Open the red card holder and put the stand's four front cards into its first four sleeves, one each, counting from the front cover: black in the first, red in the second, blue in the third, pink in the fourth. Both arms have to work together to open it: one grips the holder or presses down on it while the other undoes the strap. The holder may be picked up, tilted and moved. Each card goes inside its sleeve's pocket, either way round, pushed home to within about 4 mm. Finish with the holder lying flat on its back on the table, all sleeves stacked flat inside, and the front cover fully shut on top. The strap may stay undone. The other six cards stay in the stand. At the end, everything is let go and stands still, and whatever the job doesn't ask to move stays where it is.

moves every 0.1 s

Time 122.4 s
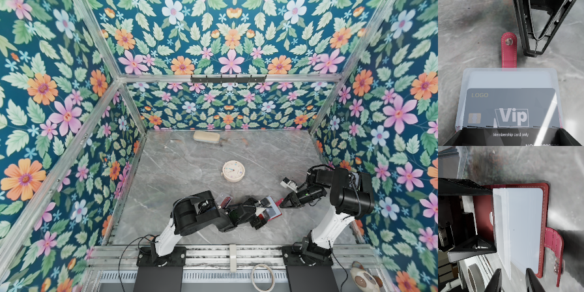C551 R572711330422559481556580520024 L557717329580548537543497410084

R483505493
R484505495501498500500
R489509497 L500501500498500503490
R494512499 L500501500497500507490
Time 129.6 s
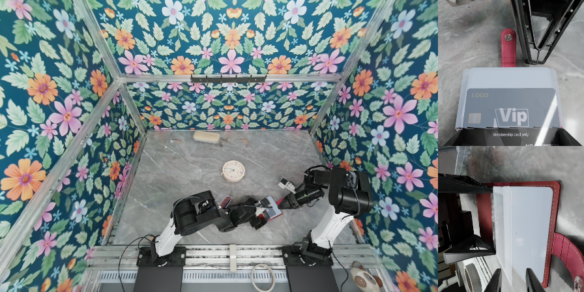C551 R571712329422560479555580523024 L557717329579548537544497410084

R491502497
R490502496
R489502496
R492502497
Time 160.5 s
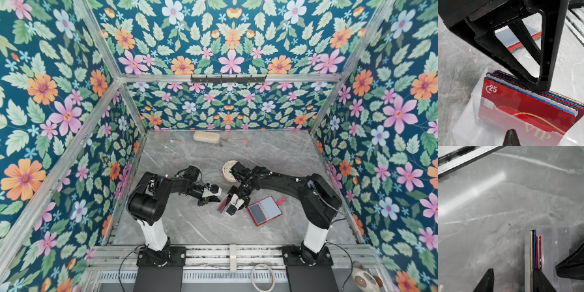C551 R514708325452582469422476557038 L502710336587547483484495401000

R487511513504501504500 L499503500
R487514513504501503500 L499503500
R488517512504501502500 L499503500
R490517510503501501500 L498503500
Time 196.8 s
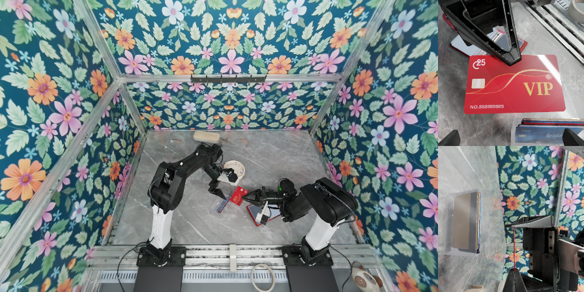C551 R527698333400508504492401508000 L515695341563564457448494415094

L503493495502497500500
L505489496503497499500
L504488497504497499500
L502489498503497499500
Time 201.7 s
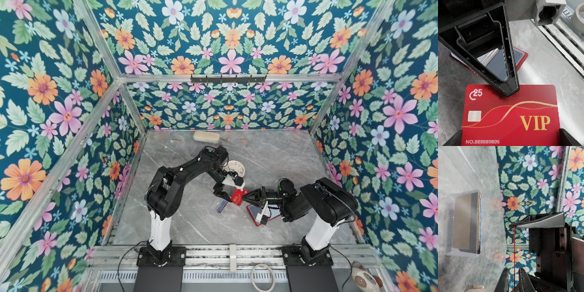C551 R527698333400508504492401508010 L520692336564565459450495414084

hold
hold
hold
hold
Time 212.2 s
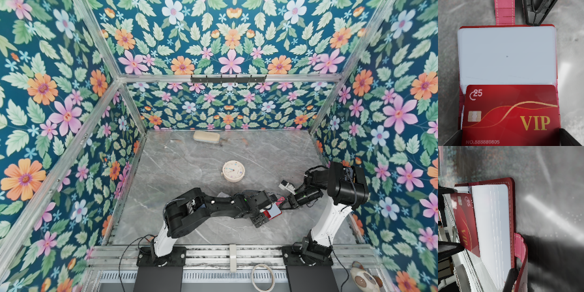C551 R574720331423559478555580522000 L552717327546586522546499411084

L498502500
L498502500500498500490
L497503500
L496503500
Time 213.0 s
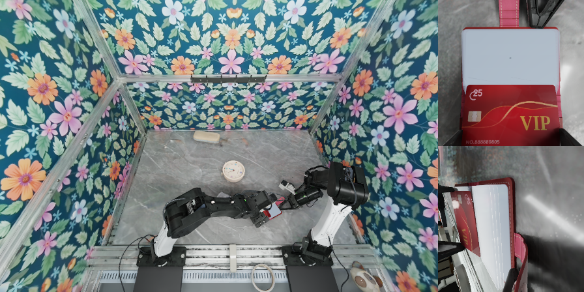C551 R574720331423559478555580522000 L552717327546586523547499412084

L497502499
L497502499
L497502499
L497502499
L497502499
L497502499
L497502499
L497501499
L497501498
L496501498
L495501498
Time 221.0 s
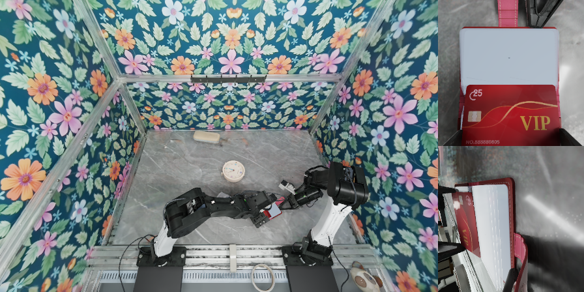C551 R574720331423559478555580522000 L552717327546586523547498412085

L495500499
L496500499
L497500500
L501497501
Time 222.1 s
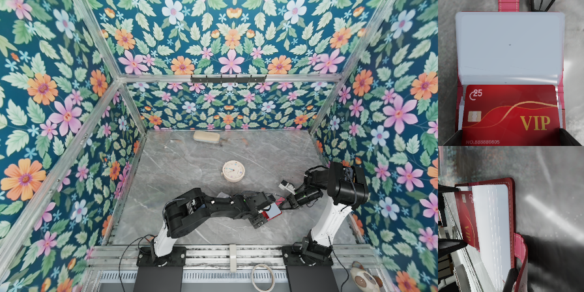C551 R574720331423559478555580522000 L550719326543587522548498412085

L505495502
L505495502
L504496501
L503497501
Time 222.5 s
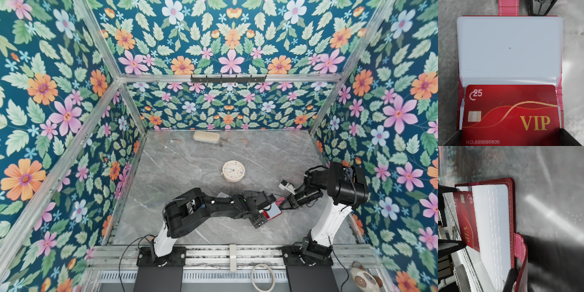C551 R574720331423559478555580522000 L550718326544587522548498412085

L502498501
L502498501
L502498501
L502498501
L502498501
L501498501
L501499500
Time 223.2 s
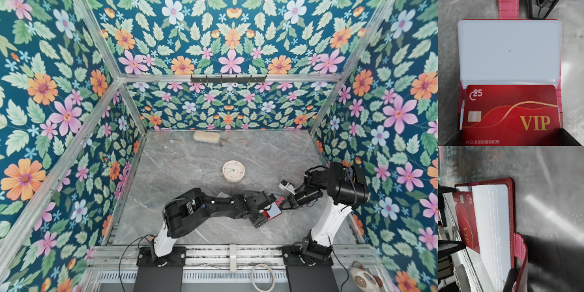C551 R574720331423559478555580522000 L551718327545587522548498412085

hold
hold
L500499501
L501499501
hold
L502499501
L502499501
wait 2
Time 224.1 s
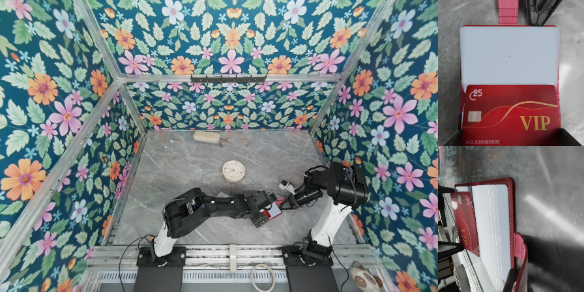C551 R574720331423559478555580522000 L552717327546586523548498412085

L499502500
L499502500
L499503500
L499502499
L498503499
L498503499
L498503500
L498503499
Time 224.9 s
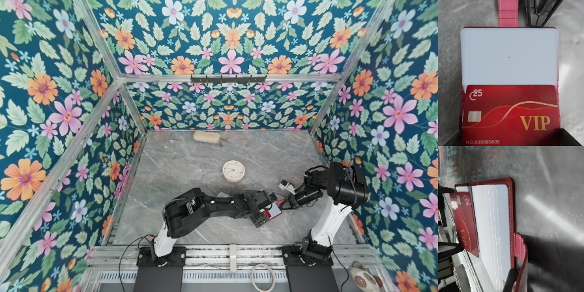C551 R574720331423559478555580522000 L552717327546586523548498412085

L499503499
L499503500
L499502500
L497502499
L495502497
L493501497
L491501496
L489500495
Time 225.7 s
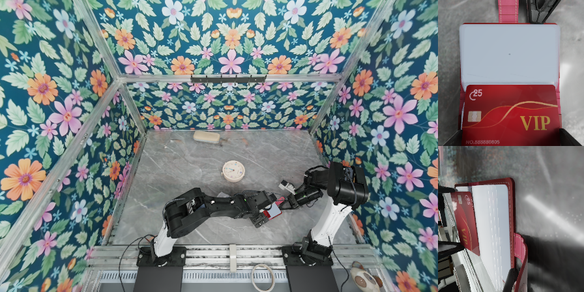C551 R574720331423559478555580522000 L551718327545587522548498412085

L488499495
L493496497
L498494499
L500495501
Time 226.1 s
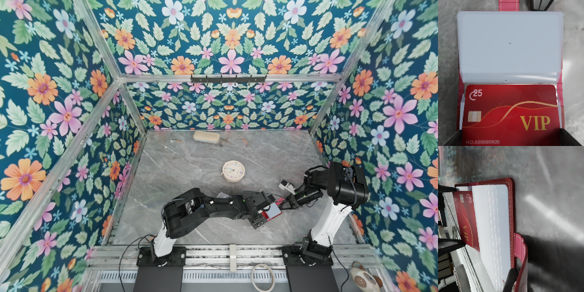C551 R574720331423559478555580522000 L549718326544587522548498412085

L502496501
L503496502
L504496502
L506496503
L507497503
L506499503
L504503502
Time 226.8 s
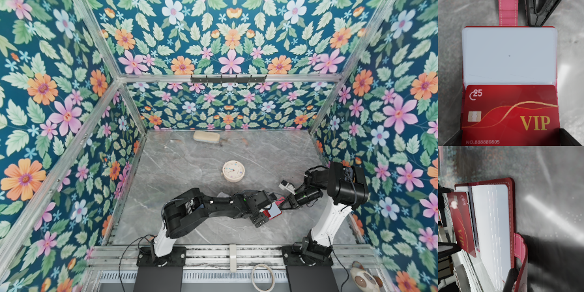C551 R574720331423559478555580522000 L552716327546586523547498412085

L503506502
L503508501
L503509501
L503508501
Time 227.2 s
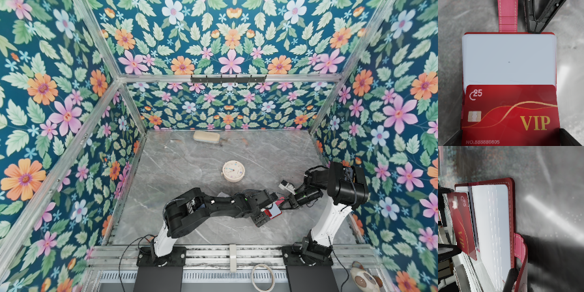C551 R574720331423559478555580522000 L553716328546586523547498412085

L502508501
L500507501
L499508500
L499507500
L499507500
L499507500
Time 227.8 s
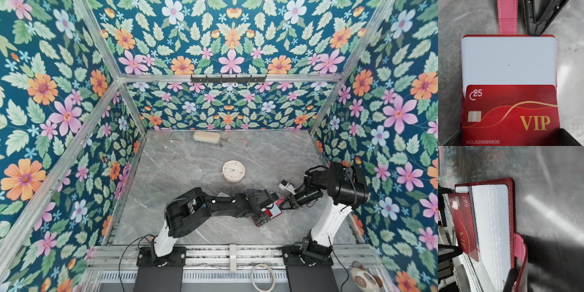C551 R574720331423559478555580522000 L554716328546586523547498412085

L499507500
L499504500
L499503500
L499503500
L499503500
L499503500
L499502500
L499502500
L498502500
L498502500
L498502499
L498502500
L497501499
L495500498
L493500497
L491499497
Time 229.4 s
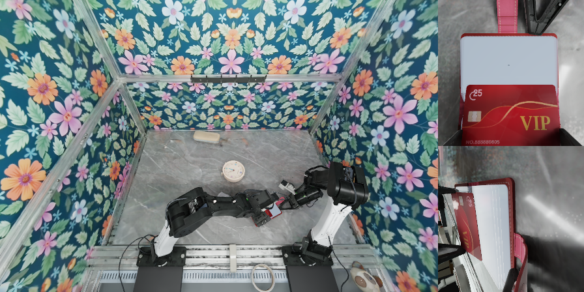C551 R574720331423559478555580522000 L554717328546586523547498412085

L489499496
L486499494
L483499493
L480498492
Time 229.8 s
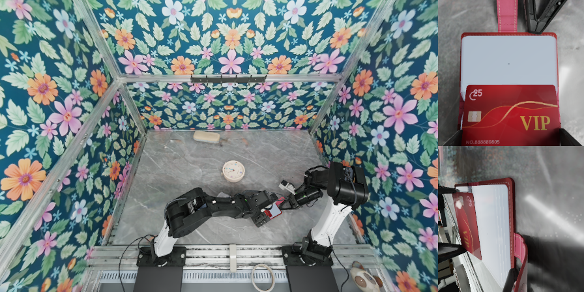C551 R574720331423559478555580522000 L553717327547585523547498412085

L482498493
L485499494
L489499496
L491500497
L492500497
L493500498
L495500498
L496501499
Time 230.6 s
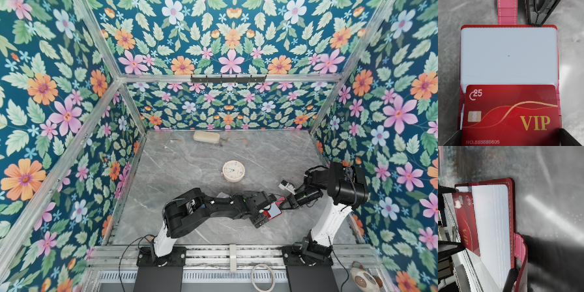C551 R574720331423559478555580522000 L551718327546586523547498412085

L498500500
L501497501
L502495502
L502495502
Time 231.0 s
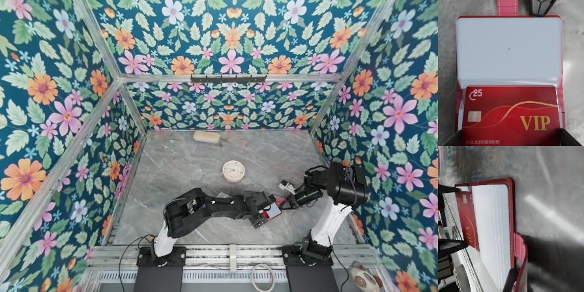C551 R574720331423559478555580522000 L551719327545587522547498412085

L502495502
L502495502
L502495502
L502495501
L502495501
L502495501
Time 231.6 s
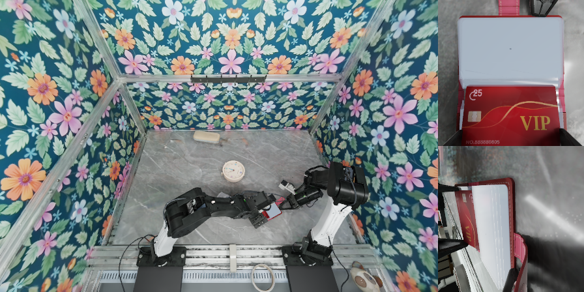C551 R574720331423559478555580522000 L550719327544587522547498412085

L502495500
L502496500
L501496500
L502496500
L502496500
L501497500
L501497500
L501497500
L501497500
L501497500
L501497500
L501497500
L503496501500499498490
L504495502500500497490
L505495502501500496490
L506494502501500496490
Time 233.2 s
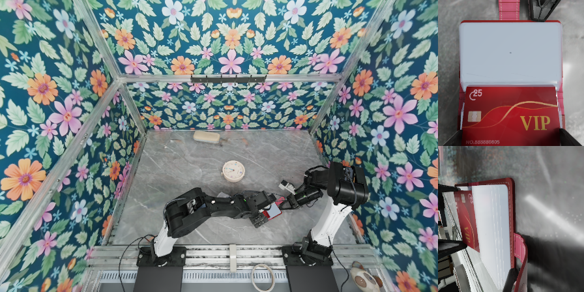C551 R574720331423559478555580522000 L551718327546586523547498412085

L506494502501500496490
L505494502501500496490
L504495502501500497490
L504495502501500497490
L504496502501500497490
L503496502
L503496502
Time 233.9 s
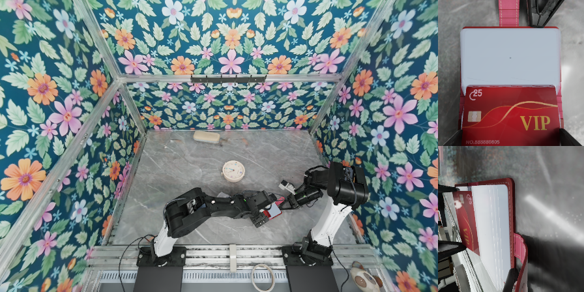C551 R574720331423559478555580522000 L552718327547585523547498412085

L503496501
L503496501
L502496501
L501497501
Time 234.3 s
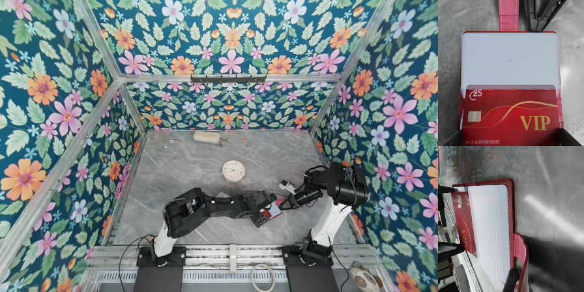C551 R574720331423559478555580522000 L553717328548584524548497412085

hold
hold
L498502500
L498503499
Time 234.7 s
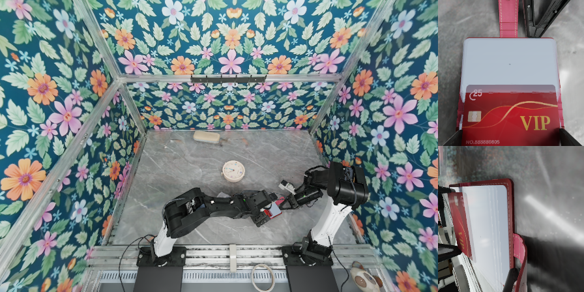C551 R574720331423560478555580523000 L553716328550583524548497412085

L498503499
L498503499
L498503499
L498503499
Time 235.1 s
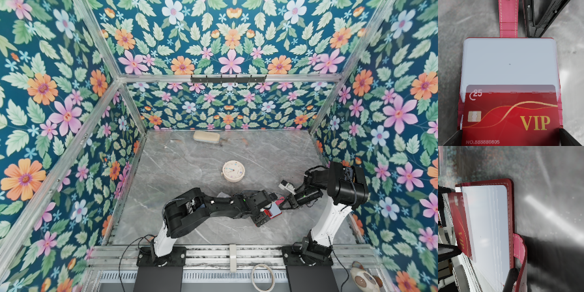C551 R574720331423560478555580523000 L553716328550583524548497412085

L498503499
L498503499
L498503499
L501504501
L503505502501500500490
L505505503501500499490
L507506504501500498490
L508506505502500497490
L510507505502500496490
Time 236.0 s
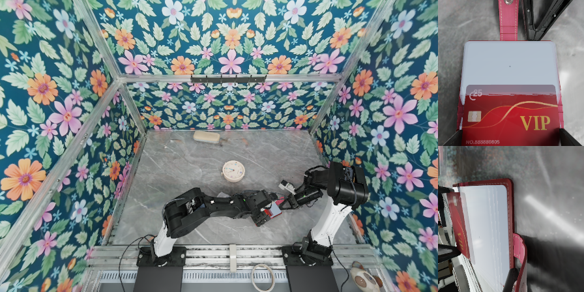C551 R574720331423560478555580523000 L554715328551582525547497412085

L510509505502500496490
L509511505502500497490
L508513505501500497490
L509513505502500497490
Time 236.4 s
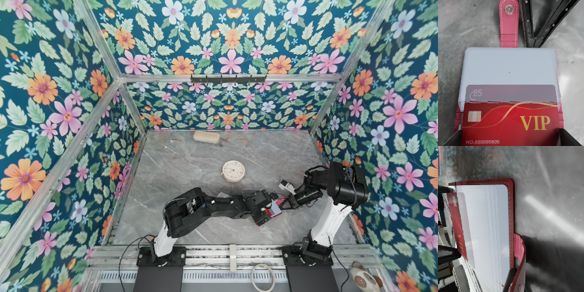C551 R574720331423560478555580523000 L555715329553581526547497412085

L510512505502500496490
L511510505502500496490
L512508506503500495490
L511508505503499495490
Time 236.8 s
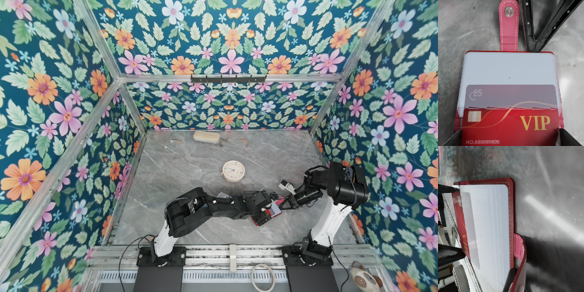C551 R574720331423560478555580523000 L557716330555579527547497412085

L510508504502499496490
L508508504501500497490
L507508503
L507508503
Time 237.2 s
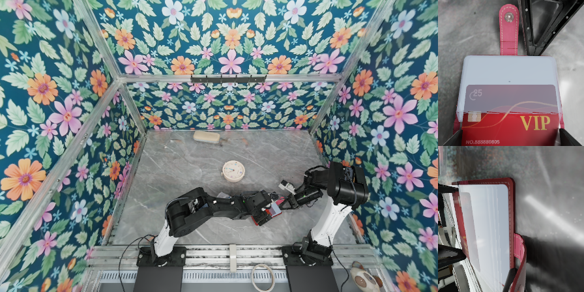C551 R574720331423560478555580523000 L557716330557578527547497412085

L506508503
L505507502
L503504501
L502501500
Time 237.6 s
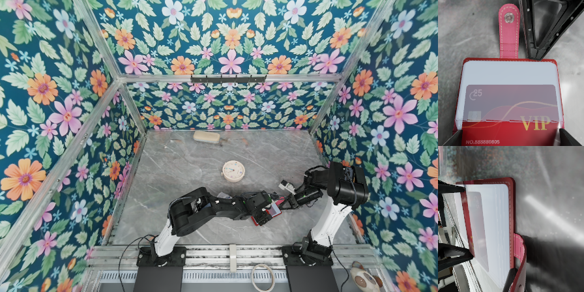C551 R574720331423560478555580523000 L559718331558577528547497412085

hold
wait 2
L501500500501500499490
L502500501501499498490
L503500501502499496490
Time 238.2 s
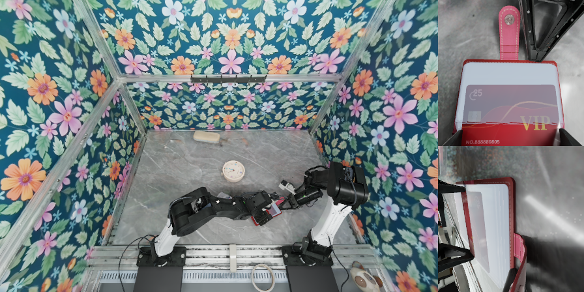C551 R574720331423560478555580523000 L559718331558576528547497412085

L503500501502500495490
L502501500502500496490
hold
R503497500500500500514 L501500500503500494490
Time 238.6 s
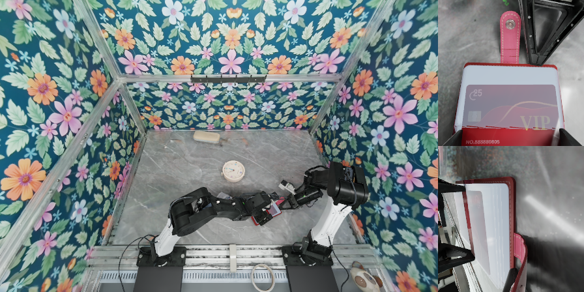C551 R574720331422559478555580522001 L560718331561574530547497412085

R505494501500500500507 L500500499505500490490
R507491502500500500507 L499500499506500488490
R509491505 L500498499507500486490
R507485507503500501510 L502495500507500486490
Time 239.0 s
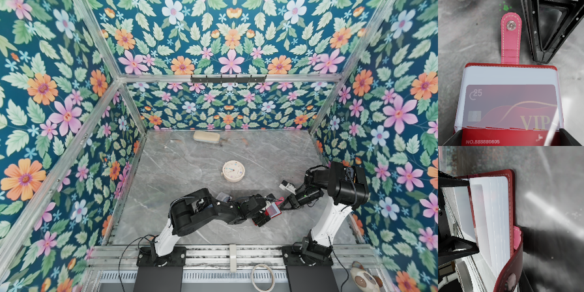C551 R576719331423560476556580521010 L559719331568566533547496412085

R504483507503500501508 L502495500507500487490
R502481506503500502505 L502496500506500489490
R501480506503501502509 L502496500506500490490
R501479507504501502509 L501496500505500490490
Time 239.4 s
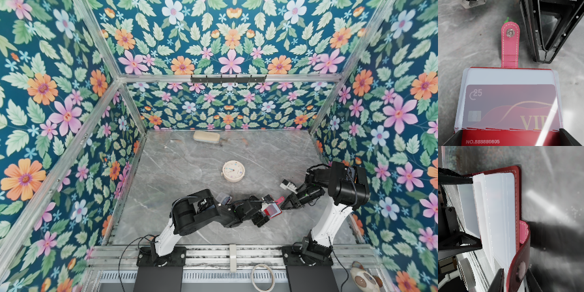C551 R576717331423559475556581520021 L559718331574557536547495412085

R501478507504501501505 L500497500505500491490
R501480507504501501500 L499497500505500492490
R501483507504501501500 L499497499504501494490
R500485506504501502500 L499498499503501496490
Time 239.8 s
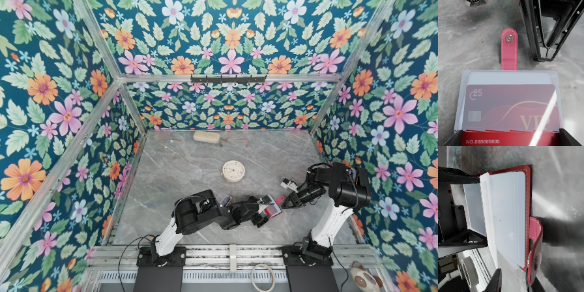C551 R576715331424559475556580521024 L559718331578550538546495412085

R500487506504502502500 L499498499
R500488507505502502500 L499499498
R500488507505502501500 L498500497
R500488507505502501500 L498501498
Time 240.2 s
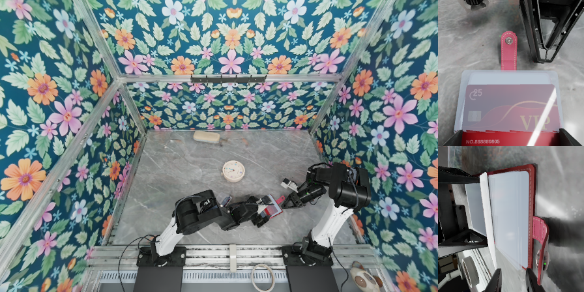C551 R577714331424560475556580521024 L559717331579548538546495411085

R500489506504501502500 L498501499
R499493505502501502500
R499496504
R498498502
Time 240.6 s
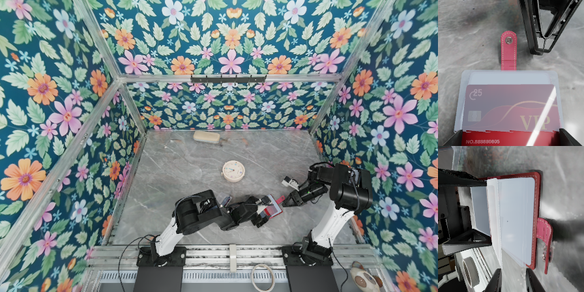C551 R577712332423560477556580523024 L559717331579548538546496411085

R498499501
hold
hold
hold
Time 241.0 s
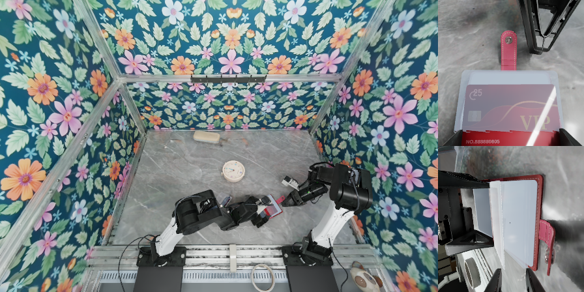C551 R577711332423559478555580523024 L559717331579548538546496411085

hold
R495501500
R491502499
R487503499500499500500
R485504498
R485504496
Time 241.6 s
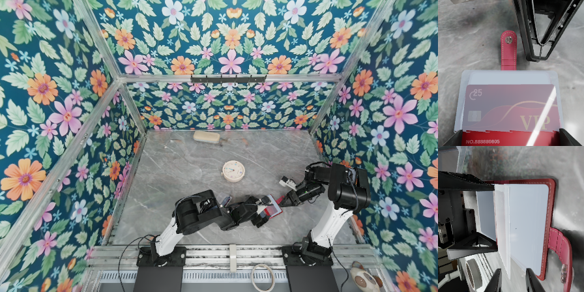C551 R573712332422558476554581523024 L559717331579548538546496411085

R487504496
R489504497
R491505498
R491506498
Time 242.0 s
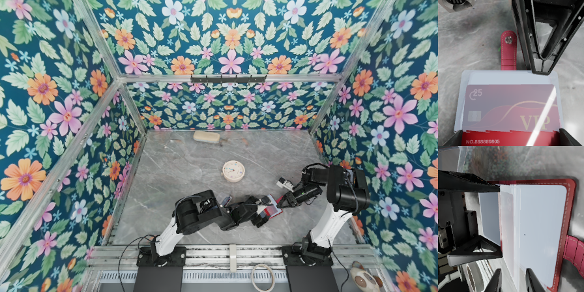C551 R570712330422558476554581523024 L559717331579548538546496411085

R491506498
R492505498
R495504500
R497503501
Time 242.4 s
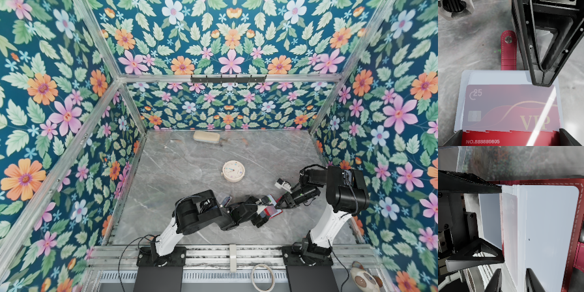C551 R568713330422558476554581523024 L558717331579548538546496411085

R498503501
R498503500
R498502500
R498502499
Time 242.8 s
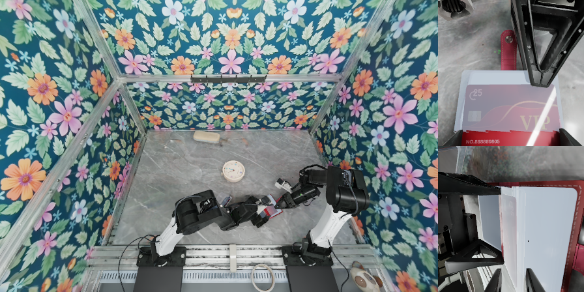C551 R568713330422559476554581523024 L558717331579548538546496411084

hold
hold
hold
hold
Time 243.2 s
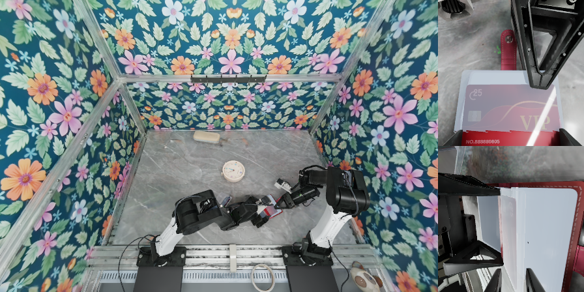C551 R567713330423559477555580523024 L558717331579548538546496411084

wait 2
R502502500
R503504501
R504506501 L501500501498500503490
R505508502 L503500502497500506490
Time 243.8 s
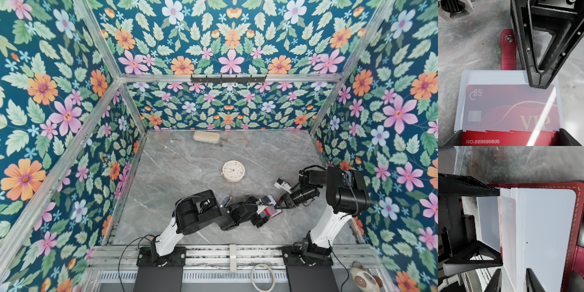C551 R567714330423559478555580523024 L559718331578549538546496411084

R506509502500498500493 L505500502496500508490
R507511502500498500493 L505500502495500510490
R509511504500499500492 L505499502495500510490
R508510504500499500495 L504499502494500511490
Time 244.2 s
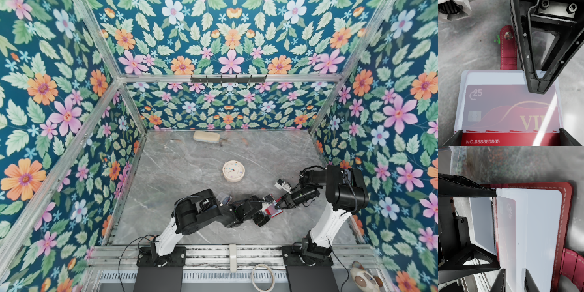C551 R569716331423559478555580524015 L561718332574556536546496411084

R506507502 L503499501495500508490
R504505501 L501498499497500505490
R503504500 L500499498498500503490
R503504500 L500499499498500503490
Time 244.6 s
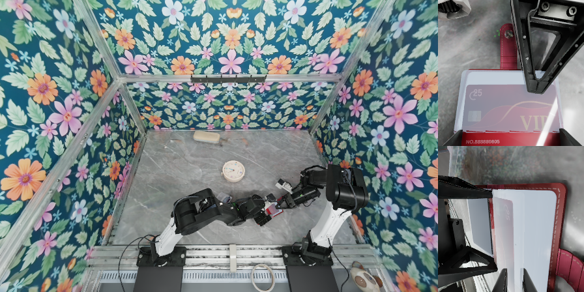C551 R569716331422559479555580523014 L561718333572560536547496412084

R503504500 L500499499498500503490
R503504500 L500499500498500503490
R503504500 L500500499
R502504500
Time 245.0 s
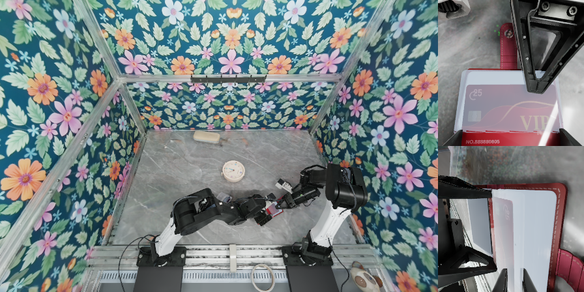C551 R570716331422558477554581523013 L561718333571562535547496412084

R502504500
R502504500
R502504500
R502504500
